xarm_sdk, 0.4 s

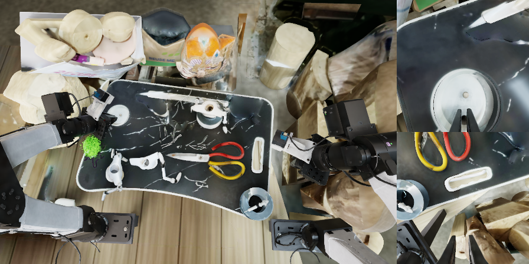R 191 -241 132, 11 23 -97, 91 -42 0, 18. L 349 320 8, 51 -37 -77, -55 -84 3, 8. Camera 68 -5 712, 32 4 -95, 4 -100 -3
right.set_servo_cartesian([190.5, -241.3, 131.7, -180.0, -14.7, 65.0])
right.set_gripper_position(158)
left.set_servo_cartesian([349.1, 320.2, 8.4, 177.5, -39.2, -31.7])
left.set_gripper_position(75)

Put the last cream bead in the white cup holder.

right.set_servo_cartesian([190.4, -241.6, 131.5, -180.0, -14.6, 65.0])
right.set_gripper_position(162)
left.set_servo_cartesian([357.9, 314.5, 5.6, 179.1, -41.1, -33.9])
left.set_gripper_position(0)
